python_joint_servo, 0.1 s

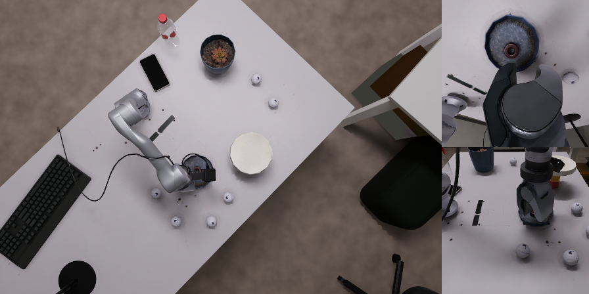R joints -12 111 -78 56 0 31, 341 -77 65, 0 0 -100, 73 -68 0, 52. Camera 424 42 1324, -5 5 -100, 74 68 0
arm.servo_j([-0.216, 1.942, -1.359, 0.975, 0.006, 0.536])
arm.gripper.move(0.052)

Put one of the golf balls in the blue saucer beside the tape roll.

arm.servo_j([-0.391, 1.937, -1.377, 0.999, 0.008, 0.535])
arm.gripper.move(0.058)
